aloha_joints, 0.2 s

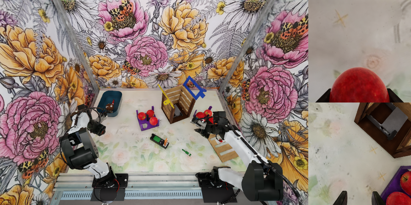R joints 0 67 42 -33 -26 -58, 283 -228 115, 47 44 -76, 85 -47 25, 32. L joints 27 92 64 -55 9 52, 281 419 78, 18 -9 -98, -44 -90 0, 63. Camera -138 63 879, 64 -1 -77, 0 -100 1
[0.467, 1.601, 1.120, -0.965, 0.157, 0.911, 0.69, 0.003, 1.170, 0.727, -0.567, -0.456, -1.005, 0.35]

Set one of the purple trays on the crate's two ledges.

[0.470, 1.608, 1.129, -0.965, 0.162, 0.913, 0.63, -0.102, 1.122, 0.651, -0.414, -0.510, -0.816, 0.35]
